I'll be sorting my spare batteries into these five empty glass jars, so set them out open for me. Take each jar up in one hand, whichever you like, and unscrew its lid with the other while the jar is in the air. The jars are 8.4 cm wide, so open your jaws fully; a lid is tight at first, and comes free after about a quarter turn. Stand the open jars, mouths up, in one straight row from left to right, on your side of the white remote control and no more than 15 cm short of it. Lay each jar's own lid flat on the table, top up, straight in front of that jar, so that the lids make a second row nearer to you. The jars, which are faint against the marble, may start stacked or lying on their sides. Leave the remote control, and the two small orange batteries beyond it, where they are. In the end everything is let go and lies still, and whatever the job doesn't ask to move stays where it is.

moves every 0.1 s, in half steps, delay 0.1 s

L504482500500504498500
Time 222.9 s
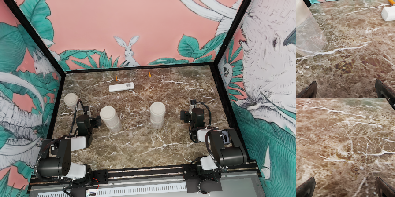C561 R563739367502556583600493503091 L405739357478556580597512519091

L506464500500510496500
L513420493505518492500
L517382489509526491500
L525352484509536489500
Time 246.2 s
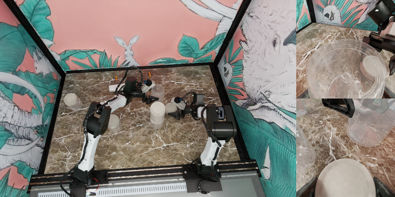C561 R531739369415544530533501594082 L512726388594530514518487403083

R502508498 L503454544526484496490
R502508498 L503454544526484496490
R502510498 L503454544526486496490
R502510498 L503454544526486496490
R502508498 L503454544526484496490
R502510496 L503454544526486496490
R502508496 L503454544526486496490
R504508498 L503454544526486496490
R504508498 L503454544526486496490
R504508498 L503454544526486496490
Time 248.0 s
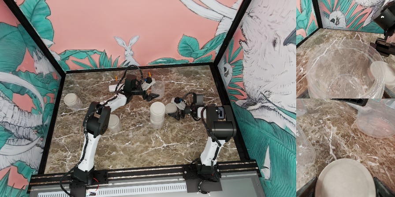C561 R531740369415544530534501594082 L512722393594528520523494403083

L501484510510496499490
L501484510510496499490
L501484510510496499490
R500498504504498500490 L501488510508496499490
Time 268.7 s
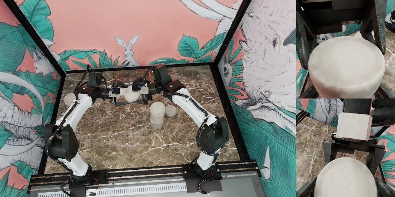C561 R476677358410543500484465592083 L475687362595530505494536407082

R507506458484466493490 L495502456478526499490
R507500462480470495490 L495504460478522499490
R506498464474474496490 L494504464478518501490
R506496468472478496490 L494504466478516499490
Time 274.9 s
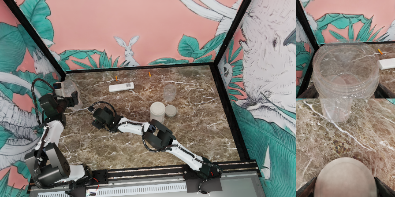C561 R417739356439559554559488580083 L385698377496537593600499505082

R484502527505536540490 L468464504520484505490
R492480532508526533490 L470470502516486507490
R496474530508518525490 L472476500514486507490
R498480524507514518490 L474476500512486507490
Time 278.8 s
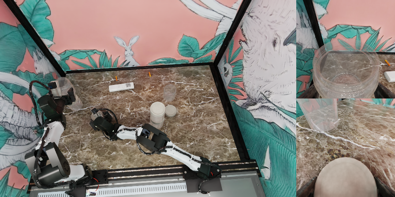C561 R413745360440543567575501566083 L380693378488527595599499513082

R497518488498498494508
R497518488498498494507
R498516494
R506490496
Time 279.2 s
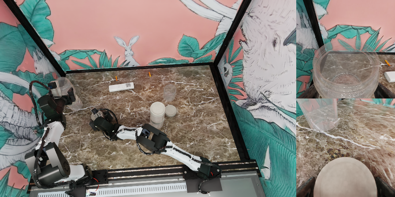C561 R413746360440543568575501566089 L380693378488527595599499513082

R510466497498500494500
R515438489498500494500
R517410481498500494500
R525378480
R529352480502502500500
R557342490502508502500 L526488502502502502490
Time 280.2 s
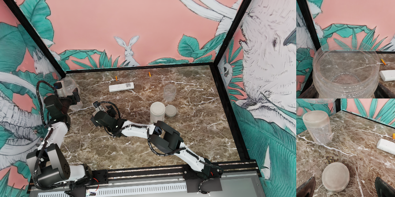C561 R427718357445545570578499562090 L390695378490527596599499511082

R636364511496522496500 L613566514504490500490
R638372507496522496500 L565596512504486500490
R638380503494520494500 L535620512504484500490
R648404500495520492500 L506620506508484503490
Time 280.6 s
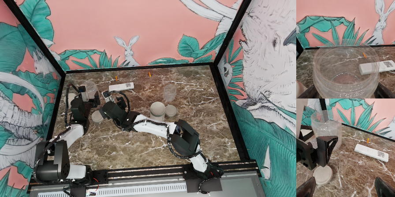C561 R446696360452545575584501554090 L413709380495529596600500506082

R658420503493522489500 L500600506512486503490
R665450497491518489500 L499556510520490501490
R665468495491512489500 L501524514524494502490
R669480493491512489500 L499504514522496501490
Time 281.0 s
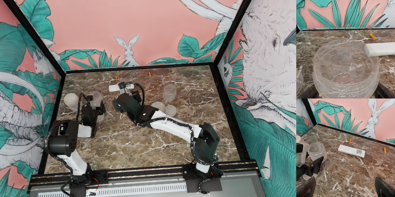C561 R469682362460546579590501544090 L413733379489534594599501511082

R669480493493510491500 L499504512518498501490
R665478495492510493500 L499504508512498501490
R663480493492510493500 L500508504508498501490
R661484493493510491500 L500506502
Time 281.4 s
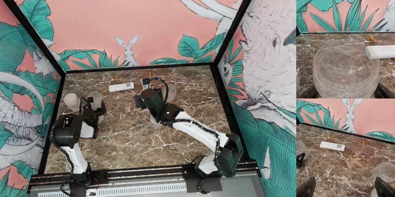C561 R497678364470549582594501534090 L413734381488526596599500512082

R657492491493508491500 L500506500
R655502488491508491500 L498512500498498502514
R653508488491506491500 L496518498494498502509
R647506492492504493500 L496520498494498502508
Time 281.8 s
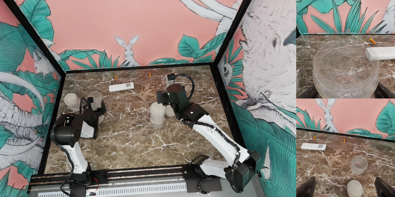C561 R525674366480549585598501522090 L413733381488523597599500512086

R639504493496502496500 L498532494488498501500
R615504496496498496500 L503530480488498501500
R590508498494494496500 L508526468488500501500
R552508498494492498500 L510522439486500501500
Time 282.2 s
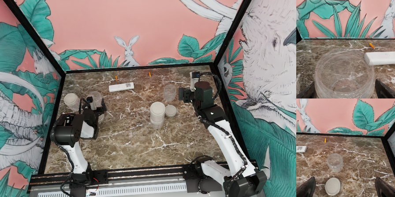C561 R551674368491550586599500510090 L413731381488520597599499512089

R530510494494492498500 L512514419486500501500
R505508490494492500500 L528508406484504501500
R495508488496490500500 L543512405480510503500
R493508487496492500500 L582508413478526503500
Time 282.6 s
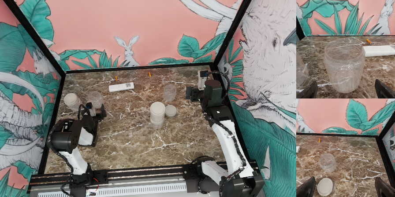C561 R558674369492550586600500509090 L415729369490521597599500511089

R495506488496494498500 L614506419478542505500
R495504490496494498500 L635506425476550506500
R495504490496494498500 L643516424471554510500
R495504490496494498500 L647512430471556512500
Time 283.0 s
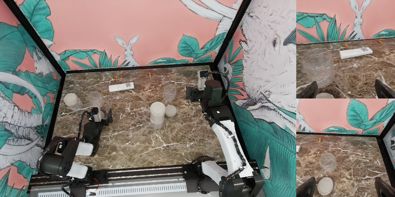C561 R558674369491551586599500510090 L434717359511515598599498489089

R495504490496494500500 L647508436473554514500
R495504490496494500500 L647510436473554518500
R495502490 L647506436475554520500
R497500492 L643508433476554522500
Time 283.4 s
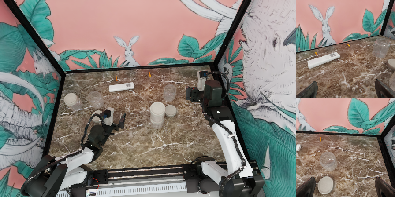C561 R558675369490551585599500511090 L459707349540514591592498460089

R499500492 L639508431478554525500
R499500492 L639516435478552525500
R499500492 L640520439478552525500
R497498492 L617530462480540525500
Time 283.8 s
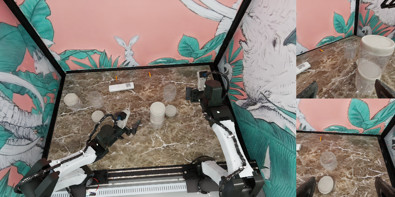C561 R558675369490552585599500512090 L483699340564515575577499436089

R497498492 L594540480482528525500
R499498492 L557542494487514519500
R499498492 L534536498491508515500
R497498492 L516534497493506514500
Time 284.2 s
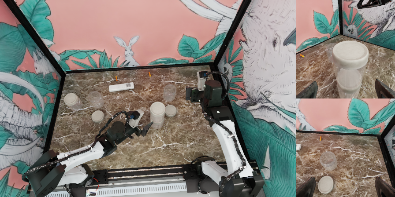C561 R558675369490552585599500512090 L497698337573520566567499426089

R497498492 L510526499495504514500
R499498492 L510522497495504512500
R499498492 L510524499495504512500
R497498492 L508524497495504512500
R497498492 L508524497495504512500
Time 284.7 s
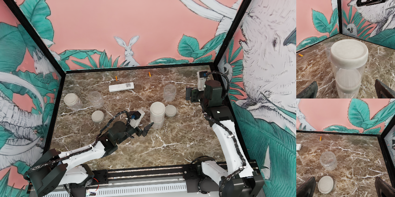C561 R558675369490552585599500512090 L497699337573520565567499426089

R499498492 L508524497493504512500
R499498492 L508526497493504514500
R499498492 L508526497493504514500
R499498492 L508526497493502514500
R497498492 L506528496493502514500
R498498494 L506528496493502514500
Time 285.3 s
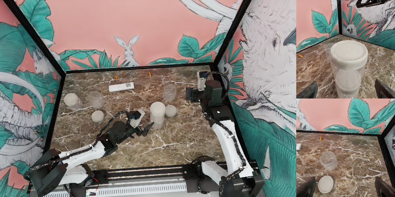C561 R558675369490552585599500512090 L497699337573520565567499425089

R498496494 L506530496493502514500
R498496496 L506530496493502514500
R498496496 L506528496493502514500
R498496496 L506528496493502514500
R498496496 L506530496493502514500
R498496496 L506530496493502514500
R498496498 L506530496493502514500
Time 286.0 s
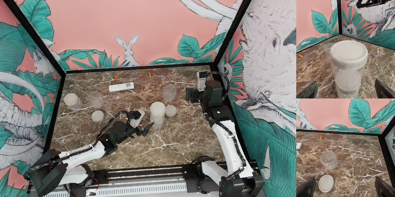C561 R557675368490552585599500512090 L497699337573520565567499425089

L506530496493502514500
L506530496493502514500
L504528498493502514500
L502526498493502512500
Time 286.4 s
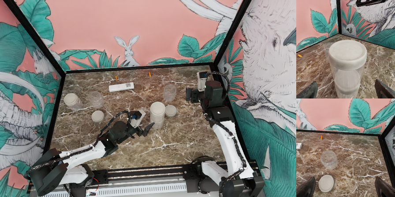C561 R557675368489552585599500513090 L498699337573521565566499425089

L500522498495500510500
L498518498495500508500
L498516498495500508500
L498514500498500506500
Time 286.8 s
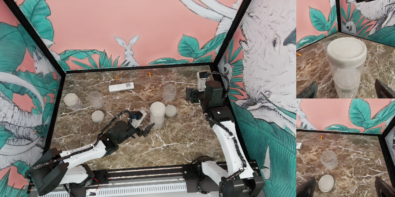C561 R557675368489552585599500513090 L499700337573523564566500425089

L498514500498500506500
L498512500
L498512500
L509508509500500502500
R500500500 L519504517500498500500
L540512537
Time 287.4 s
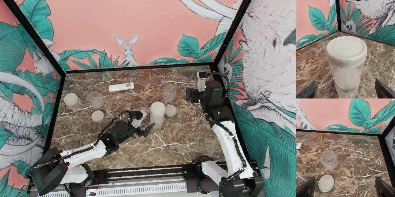C561 R557675368489552585599500513090 L499701338573524564566500425089

L555514550502496502500
L558518554
L555516552
L538510537502496500500
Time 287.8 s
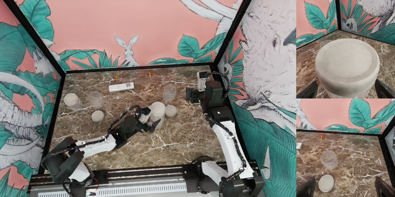C561 R557675368489552585599500513090 L508705345572526564566500425089

L526502528
L511498515
L503498508
L500504500498500502475
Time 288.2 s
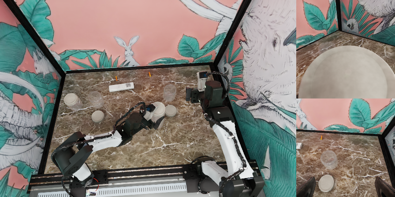C561 R557675368489552585599500513090 L512706349572526565567501426089

L498506498498502502475
L496508500498500502482
L496508500498500502482
L494462504504500494482
L491416509513500487490
R478490497508490499500 L477390510517504489490
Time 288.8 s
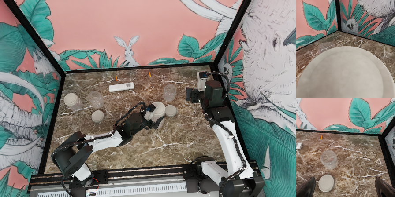C561 R557675368489552585599500513090 L512706349572526564567501425084

R456478493518480499500 L465364512521508489490
R412478472526456498500 L435366518528512494490
R377480454534436496500 L413386518534516498490
R350484438538422495500 L399422517546522501490
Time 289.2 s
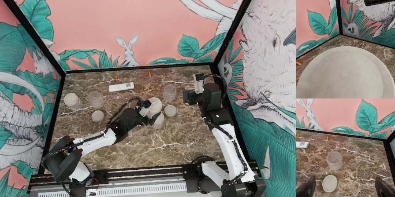C561 R550674365479547586597498525090 L505695352573522564565505424084

R338482433543414493500 L395454515554526504490
R334496435543410493500 L411506506550528507490
R336510439541410493500 L434524502546528507490
R343528443540414495500 L470510492540528505490
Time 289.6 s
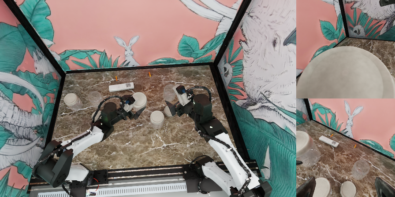C561 R525675353444536575576488563090 L486695358575517564561520423084

R347536448540418495500 L493502487532526502490
R370532467534436498500 L505478482526522498490
R391518483528452502500 L505468484522516495490
R430502497520474503500 L503468488518510495490
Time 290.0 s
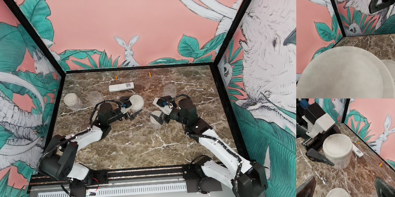C561 R503685346420531551545476586090 L484700358581515557552528419084

R460500501514486503500 L499474492514506495490
R482494503510494503500 L496476494512504495490
R490492503506496504500 L496476494512502495490
R492496501 L496478496512502495490
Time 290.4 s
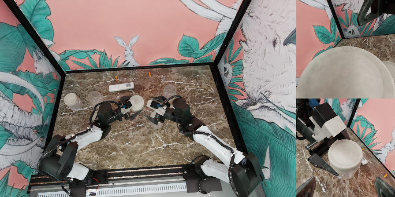C561 R497686346416528546539471588090 L484699358582514556550529419084

R492500501 L496478496510502495490
R494500502 L496478496510502495490
R494502502 L496480496510502495490
R494502502 L496480496510502495490
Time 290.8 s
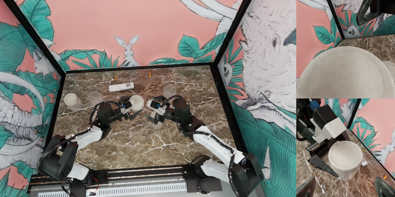C561 R497685346416527546538471588090 L484699358582513556550530419084

R494502502 L496480496510502495490
R494502502 L496480496510502495490
R494502502 L496480496510502495490
R494502502 L496484496508502497490
R496502500 L496486496506502496490
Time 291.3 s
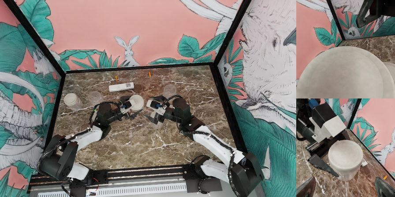C561 R496685346415527546538471588090 L485698358582512556550531419084

L496488496506502496490
L496488496506502496490
L496488496506500496490
L496490496506500496490
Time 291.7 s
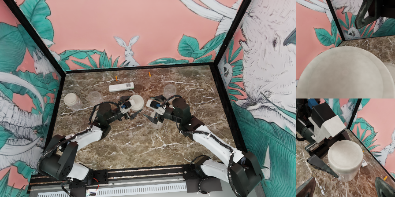C561 R496685346415527546538471588090 L485698358582511555550531419084

L496490496506500498490
L496490496
L496488496
L496488496
L496490496
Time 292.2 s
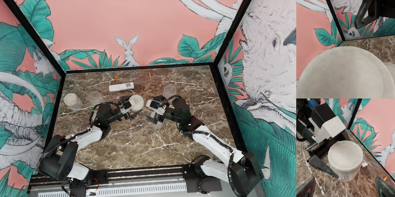C561 R496685346415527546538471588090 L484698357582511555550531419084

L496490496
L496490496
L496490496
L496490496
L496488498
L498486498
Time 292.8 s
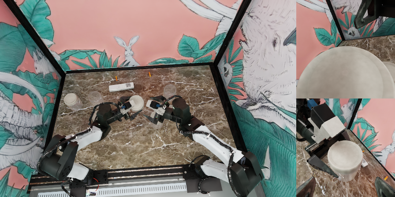C561 R496685346415527545538471588090 L484699357582511555550531419084

L498484500
L498486500
L498488498
L498488500
R491490511502504500500 L498494500502500498490
R485480521506508500500 L500500502500500500490
R464480530506508502500
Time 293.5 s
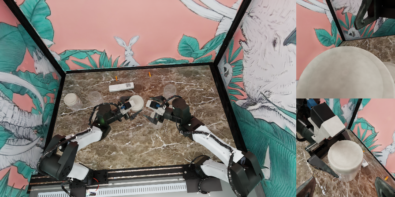C561 R495686346415527545538471588090 L484698357583510556550532420084

R449476539506508502500
R443476542506508504500
R445478544508508505500
R455482541508508505500
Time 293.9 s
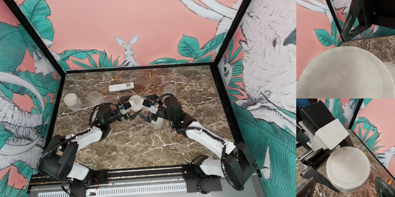C561 R487687349415529545537471588090 L484698357583510556550532420084

R463486540508508505500
R476484532508506505500
R482484527508506505500
R489494511504500502500
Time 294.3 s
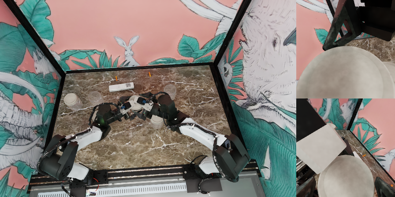C561 R482688353416527547539470587090 L484698357582511556550532420084

R492502499502496500500
R494502498
R494502498
R496504500
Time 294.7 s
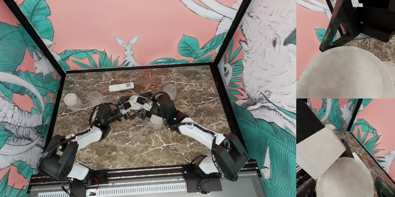C561 R481687353415526546538470587090 L484698357582511556550532420084

R496504500
R496504502
R496504502
R498504502
R498504502
R498504504
R498504504
R498504504
R498504504
R498504504
R498504504
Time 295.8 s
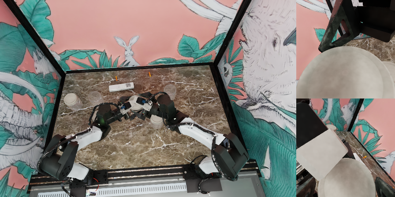C561 R481688352415526545538470588090 L484698357582511556550532420084

hold
L500496500
L500496500
L500496500
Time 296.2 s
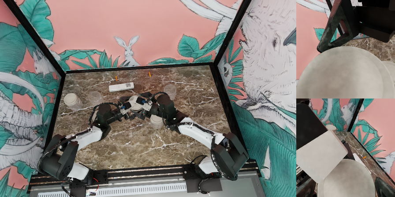C561 R480688353415526545538470588090 L484699357582511556550532419084

L500494500
L500494500
L500494500
L500494500
L500494500
L500494500
L500494500
R500500500500500500475 L500496500
R500500500500500500475 L500500500500500500490
R500498498500500502483
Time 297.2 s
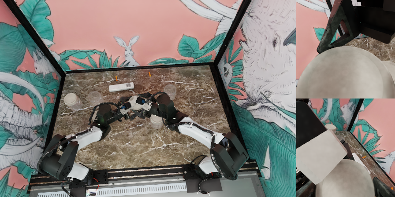C561 R480688353415526546538469587082 L484699357582512555550532419084

R498498498500500502484
R500490502502494498484 L502492504500506502490
R501482508504488496490 L504482506500512504490
R502484506502478494490 L504484504499522508490
R500494494503468490490 L504496494497532512490
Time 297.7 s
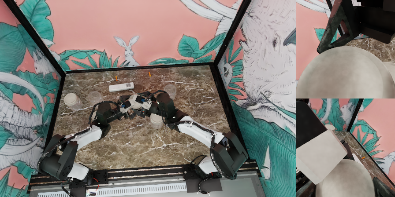C561 R480686355415526546537468587082 L484697359583511555549532419084

R501508482501458484490 L507512480493544516490
R502518476499452482490 L508522470491554517490
R502522472499446478490 L508524464489558519490
R502524468499442478490 L507528460487562519490
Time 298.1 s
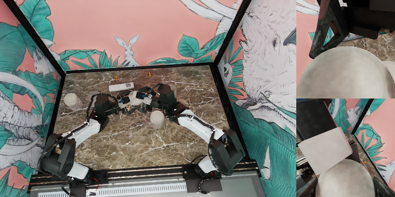C561 R480683357410529533522465591082 L484694361589516543536535414084

R504524470497444478490 L507526458487560517490
R506524470495448480490 L507524456485560517490
R506526466495450480490 L505526452483556515490
R506528464493452482490 L502526448481554513490
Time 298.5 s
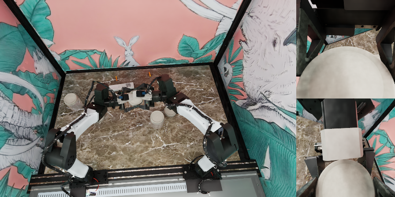C561 R480683357408536513497461592082 L484694361595524522511538408084

R508528464491458481490 L500526446479548511490
R509526462491462483490 L498524444475544508490
R511522461489466485490 L498524442476538506490
R511516461489470487490 L498522444474534504490
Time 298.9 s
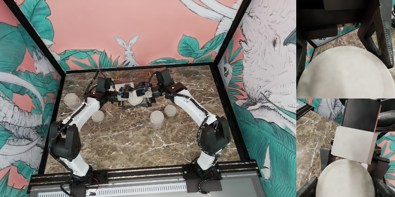C561 R480683357410544498478460589082 L484695361595531505492538408084

R509510460483474491490 L498522448474528500490
R509502462480478493490 L497522452472524500490
R509498462476480494490 L495522454472520498490
R508492464474484496490 L495520456472518498490
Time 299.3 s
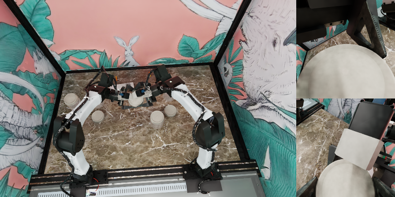C561 R480684356414549488467463587082 L484696360593535495481538409084

R506494466490488499490 L497518458472514496490
R504494468508492501490 L499516460472512494490
R504496472516496501490 L499512460472510494490
R504490474520498503490 L499508462472508494490
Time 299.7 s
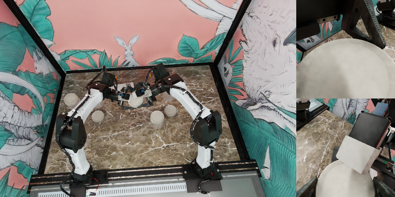C561 R480685354415550484463464586082 L484698360592537491476537410084

R504490474510496503490 L500516472478506497490
R502496474496496502490 L501526480486504501490
R502500476492496501490 L501526480484504501490
R502500476490496501490 L499526480482504501490
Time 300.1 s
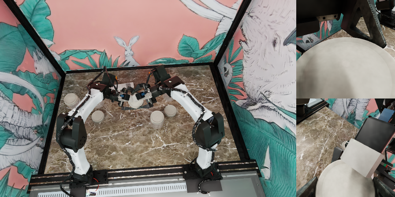C561 R481685354415550486462459583082 L484699360592537491476538411084

R502500476490496501490 L497526478480502501490
R500500476490496501490 L498524476480502501490
R502500476490496501490 L496522472478502501490
R502502476490496501490 L496522468474502500490
